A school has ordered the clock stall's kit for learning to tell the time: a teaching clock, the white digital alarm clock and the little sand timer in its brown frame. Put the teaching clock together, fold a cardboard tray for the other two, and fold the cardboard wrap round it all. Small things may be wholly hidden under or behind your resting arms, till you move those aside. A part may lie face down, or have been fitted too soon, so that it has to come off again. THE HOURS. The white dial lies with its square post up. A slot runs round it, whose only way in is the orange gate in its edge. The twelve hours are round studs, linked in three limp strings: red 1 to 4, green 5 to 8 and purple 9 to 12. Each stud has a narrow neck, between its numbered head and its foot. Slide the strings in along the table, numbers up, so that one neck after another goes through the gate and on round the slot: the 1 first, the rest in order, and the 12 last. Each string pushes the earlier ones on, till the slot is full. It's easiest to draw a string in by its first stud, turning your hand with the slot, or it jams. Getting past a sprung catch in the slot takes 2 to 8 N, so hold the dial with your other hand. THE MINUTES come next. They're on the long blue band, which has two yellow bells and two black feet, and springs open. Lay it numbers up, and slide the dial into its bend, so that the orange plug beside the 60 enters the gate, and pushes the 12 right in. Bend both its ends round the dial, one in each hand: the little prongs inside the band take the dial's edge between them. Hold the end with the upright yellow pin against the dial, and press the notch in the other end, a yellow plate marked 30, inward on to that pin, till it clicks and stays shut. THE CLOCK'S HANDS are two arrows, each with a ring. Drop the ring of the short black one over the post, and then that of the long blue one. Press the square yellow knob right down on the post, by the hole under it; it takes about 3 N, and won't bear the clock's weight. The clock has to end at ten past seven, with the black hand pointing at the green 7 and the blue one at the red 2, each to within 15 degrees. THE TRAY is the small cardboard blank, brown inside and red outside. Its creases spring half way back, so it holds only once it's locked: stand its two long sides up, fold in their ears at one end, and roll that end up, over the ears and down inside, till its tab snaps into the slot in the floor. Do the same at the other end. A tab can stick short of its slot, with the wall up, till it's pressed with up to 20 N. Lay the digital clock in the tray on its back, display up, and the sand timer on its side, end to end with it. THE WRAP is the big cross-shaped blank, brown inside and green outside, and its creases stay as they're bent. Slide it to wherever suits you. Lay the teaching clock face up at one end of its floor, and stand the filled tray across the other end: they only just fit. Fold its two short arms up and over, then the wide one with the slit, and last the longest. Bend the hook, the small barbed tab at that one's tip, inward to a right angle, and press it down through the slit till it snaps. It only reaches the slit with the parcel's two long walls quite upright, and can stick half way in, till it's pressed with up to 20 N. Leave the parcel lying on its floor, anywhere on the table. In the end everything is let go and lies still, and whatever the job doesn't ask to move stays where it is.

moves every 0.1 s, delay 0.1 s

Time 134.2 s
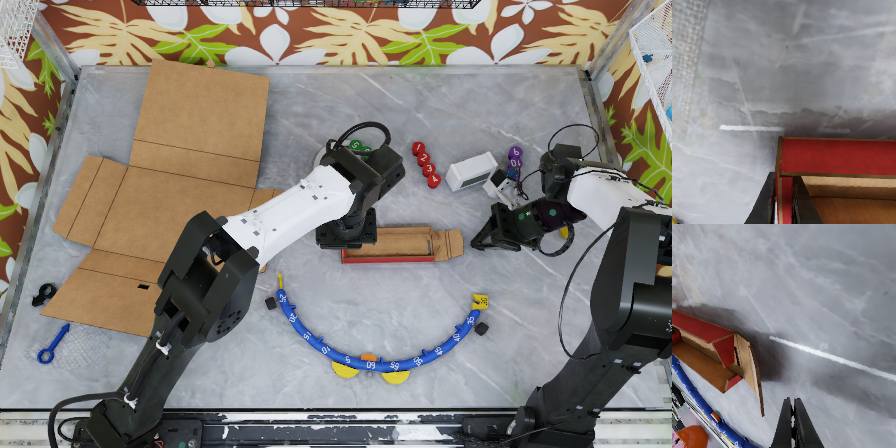C566 R561711332443582500582557501002 L502713331496600500600504502008

R485501503
R482498503
R483495503501500501507
R485491504502500502507
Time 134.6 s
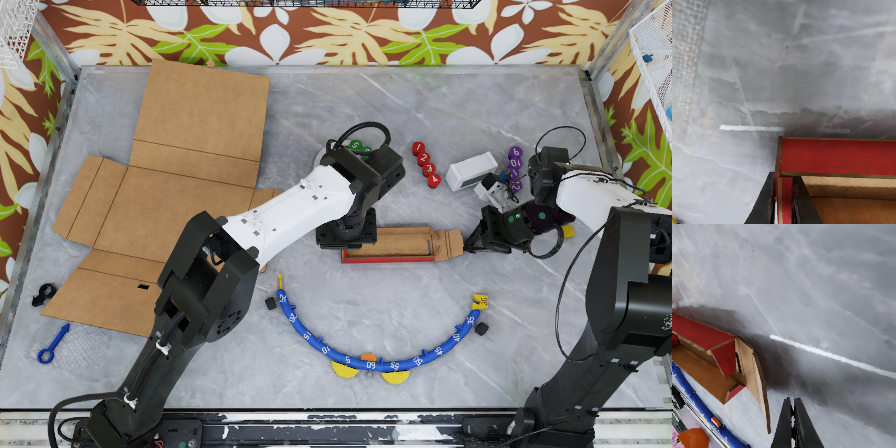C566 R556712332444583498583556501007 L502713331496600500600504502008

R485489505503501507510
R484487504503501513507
R480486504503500517508
R478485504503500519505
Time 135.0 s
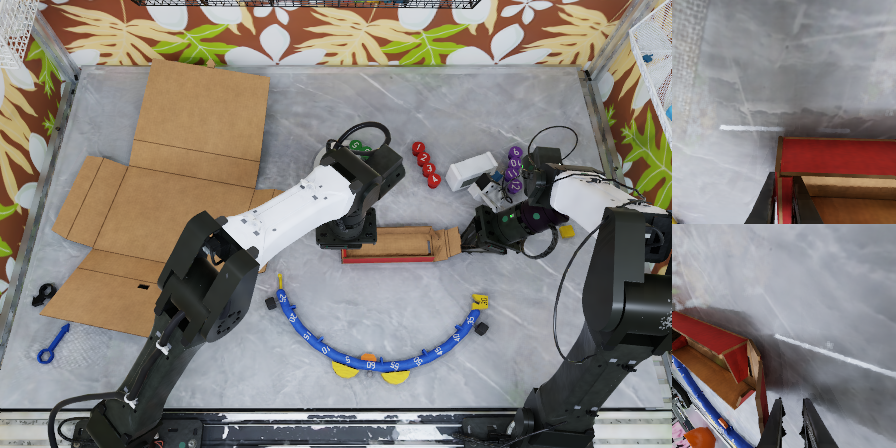C566 R553711332439579499579561500017 L502713331496600500600504502008

R477488503503499517506
R478491502502499513500
R479493502502499510500
R479493502502499509500
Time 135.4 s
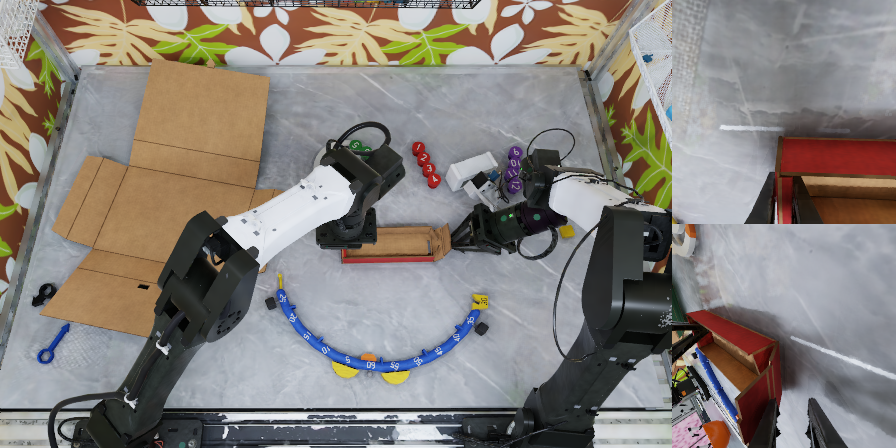C566 R549709332431572500572569501022 L502713331496600500600504502008

R481493502502499508500
R482493502502499508500
R483494502501500508500
R484494502501499507500
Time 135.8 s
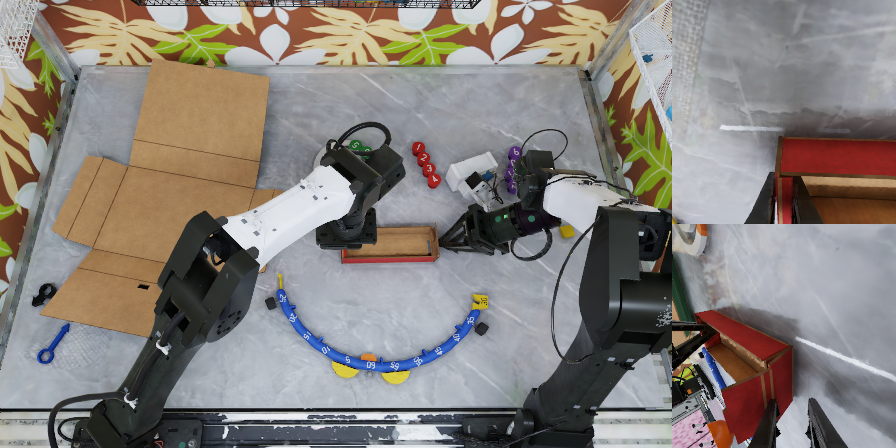C566 R547709332429570500570571501022 L502713331496600500600504501008

R484495503502499505500
R484495503502499503500
R485495502502500503500
R485496502502499497500
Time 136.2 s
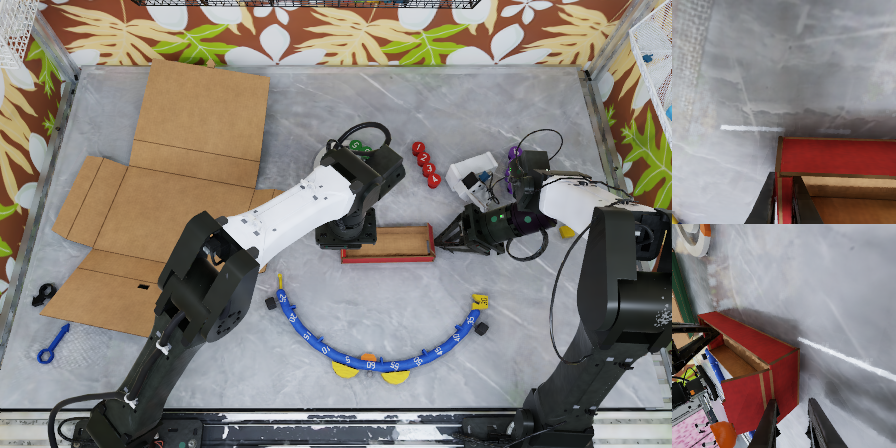C566 R545710333429570500570571499022 L501713331495600500600505502008

R486496502502499491500 L502501500
R487496502503498491500 L503501500
R489496502503498494500 L503501500
R490497502503498499500 L504501500
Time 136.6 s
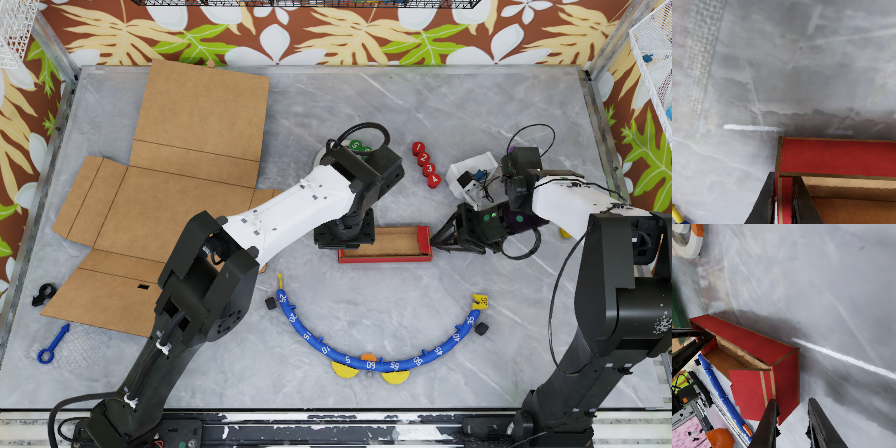C566 R544709333435576500576565499022 L500713331493600500600506502008

R490497501502497500500 L504501500
R490497501502497501500 L504501500
R490497501503497501500 L504501500
R490497501503497501500 L504501500
R490497501503497501500 L504501500
R490497500502497501500 L504501500
R490497500502497501500 L504501500
R490497500502497501500 L504501500
R490497501503497501500 L504501500
R490497501503497501500 L504501500
R496497501503496501500 L504501500
R502497501502496502500 L504501500
R502497502503496502500 L504501500
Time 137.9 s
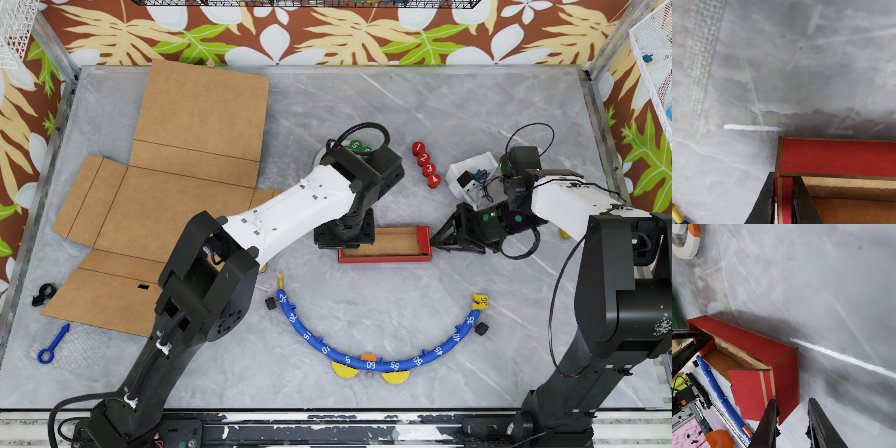C566 R544709333435576500576565500022 L500713331493600500600507502008

R500495502502497506500 L504501500
R497493502501497509500 L504501500
R493492503501498510500 L504501500
R489490503502498510500 L504501500
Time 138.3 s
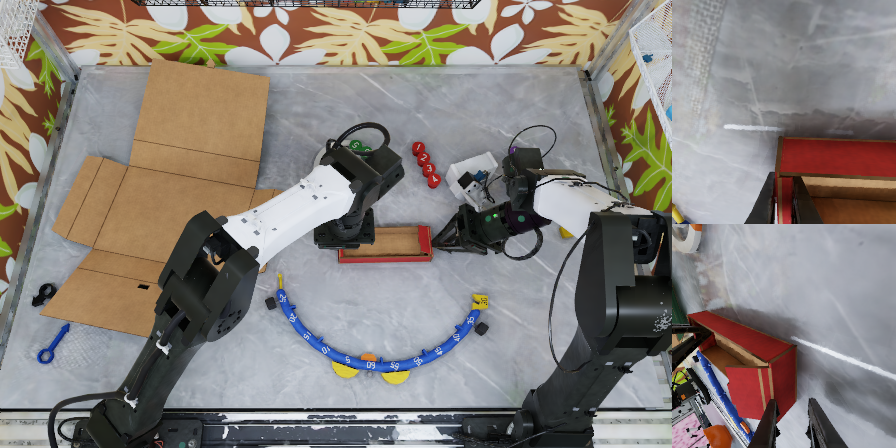C566 R544709332431573499573569500022 L500713331493600500600507502008

R489490504503498508500 L504501500
R488492504503498507500 L504501500
R487494504503498505500 L504501500
R488495504503498504500 L504501500
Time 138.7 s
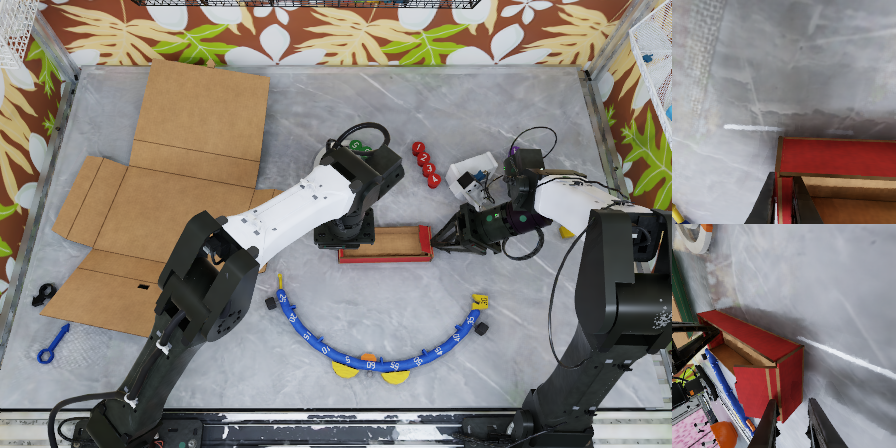C566 R543709332429571499571571501022 L500713331493600500600507502008

R488497504503499498500 L504501500
R489499503502499493500 L504501500
R490499503503499493500 L504501500
R493498503503499495500 L504501500
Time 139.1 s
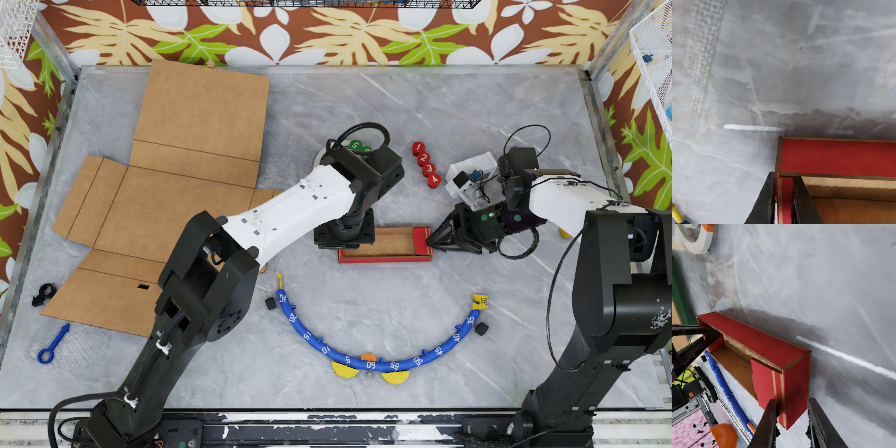C566 R541709332432573498573568501022 L500713331493600500600507502008

R498496503503500497500 L504501500
R500495504503500498500 L504501500
R500495504504500498500 L504501500
R500495504504499498500 L504501500
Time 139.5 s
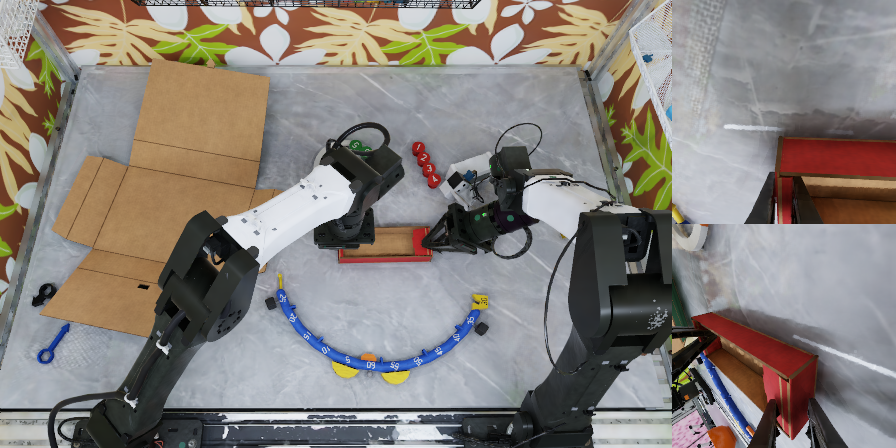C566 R540710332433574498574567500022 L500713331493600500600507502008

R500495503504499498500 L504501500
R500495503503499499500 L504501500
R499496503 L504501500
R498497502 L504501500
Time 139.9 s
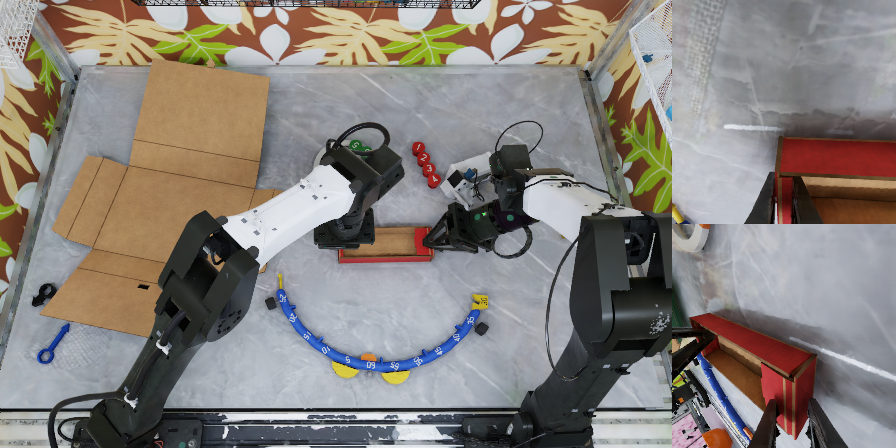C566 R540709333435576499576565502022 L500713331493600500600507502008

R498498501 L504501500
R498498501 L504501500
R499498501 L504501500
R499498501 L504501500
R499498501 L504501500
R499498501 L504501500
R499498502 L504501500
R499498502 L504501500
R499498502 L504501500
R499498502 L504501500
R497500502501500496500 L504501500
R496501502501499490500 L504501500
R496501501501499486500 L504501500
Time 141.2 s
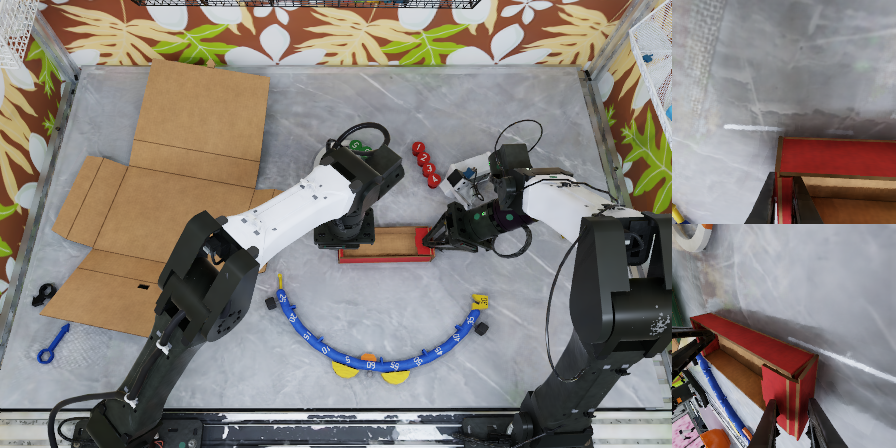C566 R540709333437578499578563504023 L500713331493600500600507502008

R497502500500500484500 L504501500
R498502500500501484500 L504501500
R499503500500502484500 L504501500
R499503501500502481500 L504501500
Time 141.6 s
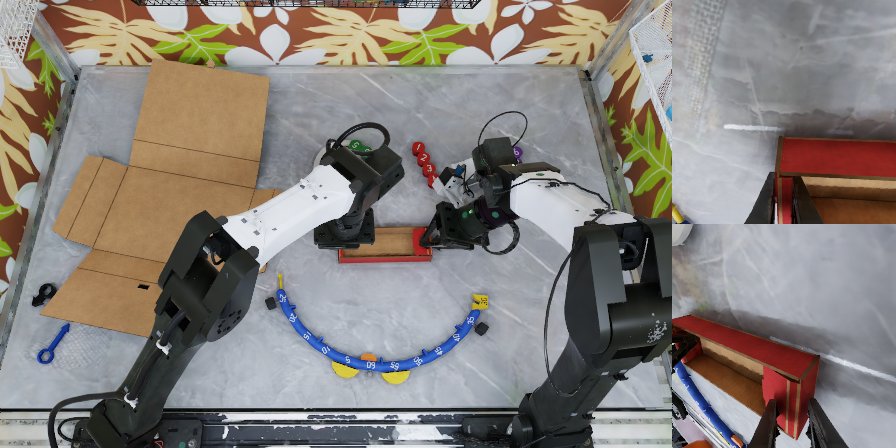C566 R539709333451587499587549506023 L500713331493600500600507502008

R500503501500503479500 L504501500
R500504501500503477500 L504501500
R501504500500503477500 L504501500
R501505501500503479500 L504501500
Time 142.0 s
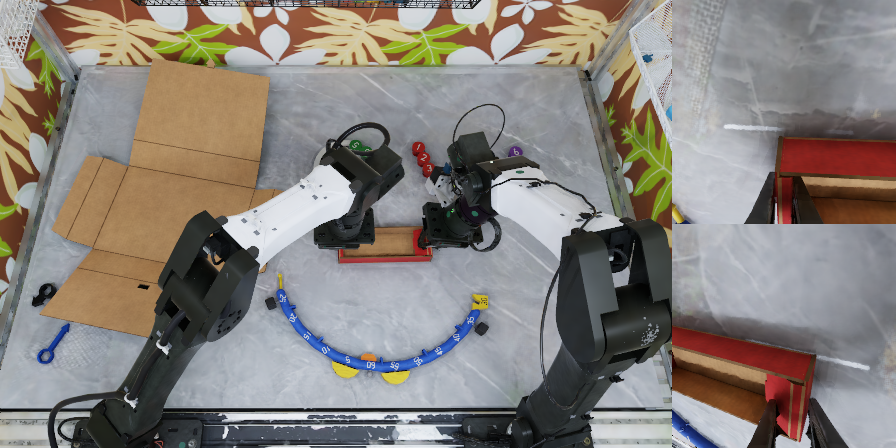C566 R539709333474597500596526507023 L500713331493600500600507502008

R501507501500503482500 L504501500
R502509501500504484500 L504501500
R502511501500504484500 L504501500
R502513501499503488500 L504501500
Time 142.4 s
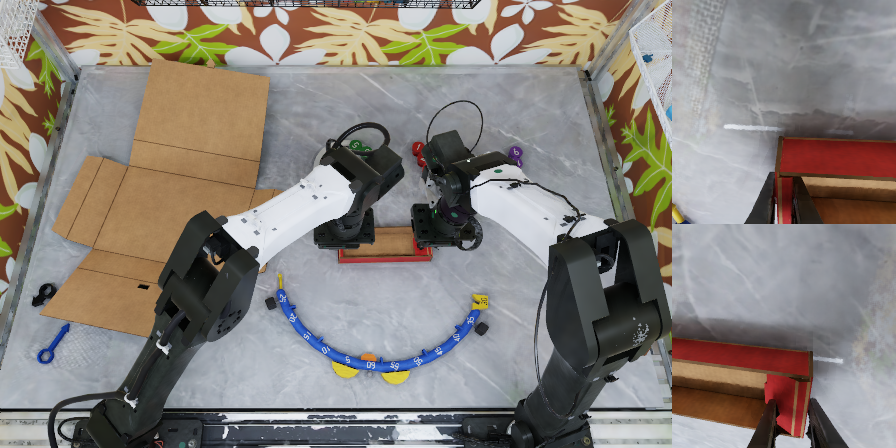C566 R539709333488599502599512507023 L500713331493600500600507502008

R503515501498503492500 L504501500
R503514501498503496500 L504501500
R503514501498503497500 L504501500
R504513500499503497492 L504501500
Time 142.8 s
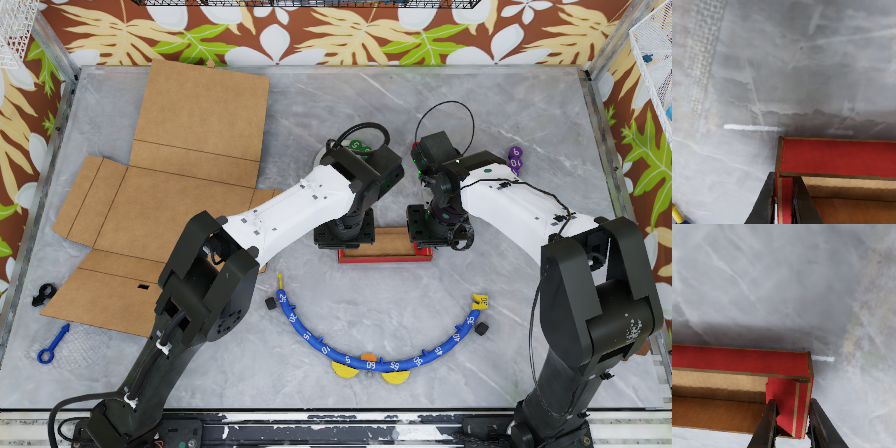C566 R539709333492600502599508507023 L500713331493600500600507502008

R506513500499503497492 L504501500
R506513500498502498489 L504501500
R505513500498502499493 L504501500
R504513500498502499486 L504501500
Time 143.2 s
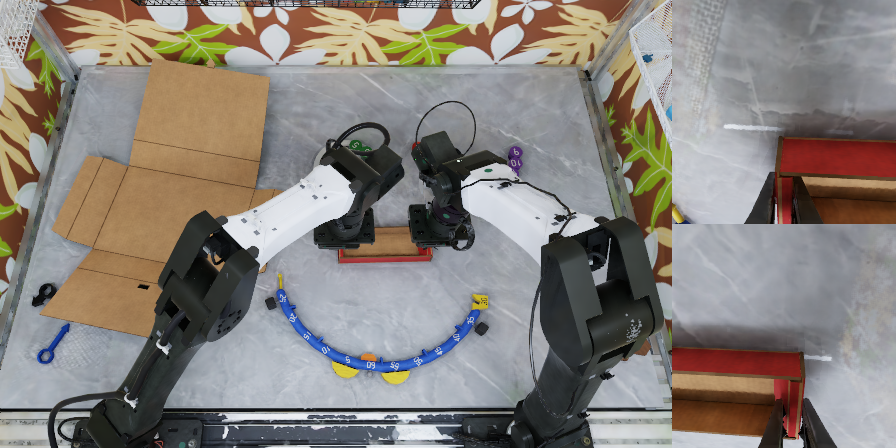C566 R540709333494600502600506506011 L500713331493600500600507502008

R502513500498502499488 L504501500
R500513499498501500492 L504501500
R501512498498501500492 L505501500
R501512498498501500492 L504501500
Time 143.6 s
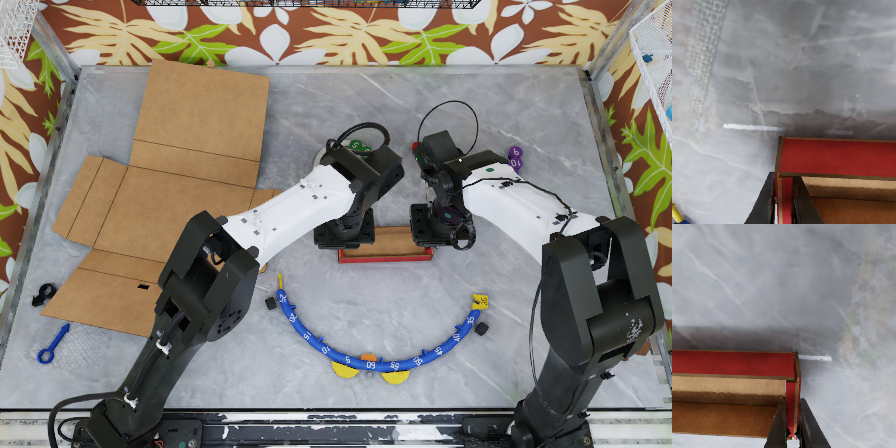C566 R541709333494600503600505504008 L500713331493600500600507503008

R501512498 L504501500
R500512499 L504501500
R500512498 L504501500
R501512499 L504501500
R500511499 L505501500
R500512498 L504501500
R500511498 L504501500
R500511499 L504501500
R501511499 L504501500
R500511498 L504501500
R500511498 L504501500
R500511498 L505501500
R500506499 L504501500
R500500500 L504501500
R500500500498500500514 L504501500
R500501500498500500510 L504501500
R500500500499499500507 L504501500
R503495500 L504501500
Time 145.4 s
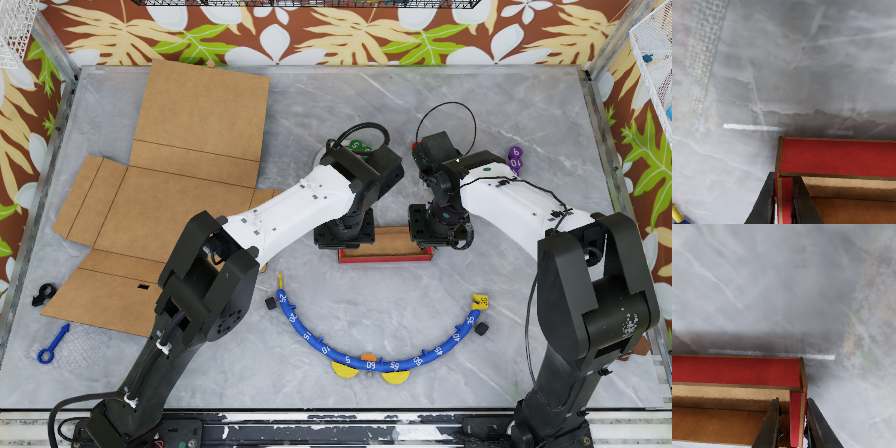C566 R539712334492600501600508504018 L500713331493600500600507503008

R505492499 L504501500
R505492498 L504501501
R505493499 L504501501
R504496500 L504501501
